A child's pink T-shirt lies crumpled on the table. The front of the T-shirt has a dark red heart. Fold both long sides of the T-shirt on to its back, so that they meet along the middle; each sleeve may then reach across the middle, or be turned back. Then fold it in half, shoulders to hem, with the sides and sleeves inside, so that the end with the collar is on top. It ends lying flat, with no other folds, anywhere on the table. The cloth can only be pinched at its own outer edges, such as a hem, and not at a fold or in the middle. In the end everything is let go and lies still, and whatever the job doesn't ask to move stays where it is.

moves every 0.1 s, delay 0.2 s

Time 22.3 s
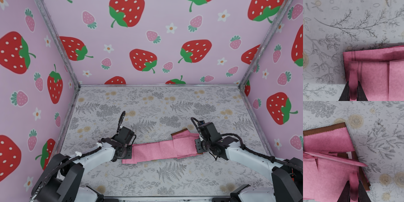C550 R565718353492586551598499518012 L466723344500595532600499503012

R510529461480496494490 L501499501
R509529461480495494490 L501499501
R509529461481495494490 L501499502
R509529461480496494490 L501499501
R509529461480496494490
R509529461481496494490
R509529461481495494490
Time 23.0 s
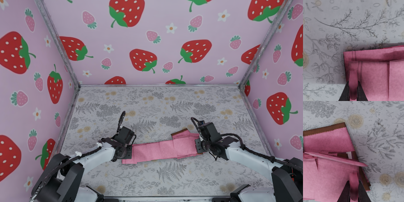C550 R565718353492586551598499518012 L466723344500595532600499503012

R509529461480495494490
R509529462481495494490
R509529462481495494490
R509529462481496494490
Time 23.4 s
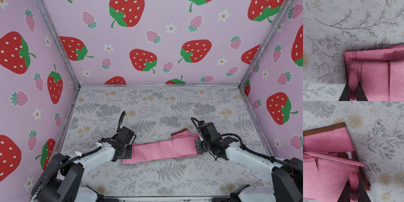C550 R565718353492586551598499518012 L466723344500595532600499503012

R509529462481496494490
R509529462481495494490
R509529462481495494490
R509529462481495494490
R509526465482496494490 L500496504502500499490
R509522468483496494490 L500493507
R510514476486496494490 L500485515506500499490
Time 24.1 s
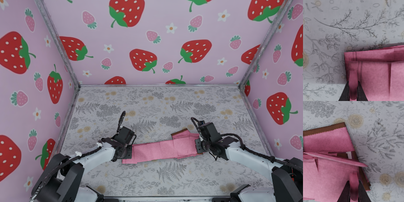C550 R565718353492586551598499518012 L466723344500595532600499503012

R510505484490496494490 L500477523509500499490
R509492497495495494490 L499467532513501500490
R508480509500496494490 L496459539516500500490
R506465525507496495490 L494449548520500501490
